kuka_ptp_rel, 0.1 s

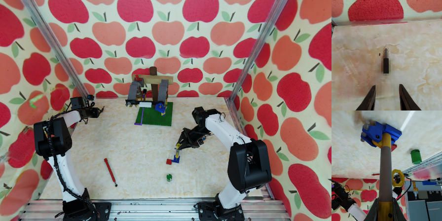R joints 14 99 75 -72 -44 83, 256 -124 143, -22 66 -72, -95 -30 1, 19. L joints 16 131 93 -10 16 15, 566 428 51, 71 -7 -70, -9 -100 1, 36. Camera -59 -56 798, 65 0 -76, 0 -100 0

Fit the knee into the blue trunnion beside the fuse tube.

R: GRIP(0.0)
L: PTP_REL {A1 0.01, A2 0.08, A3 0.05, A4 -0.02, A5 0.04, A6 0.09}
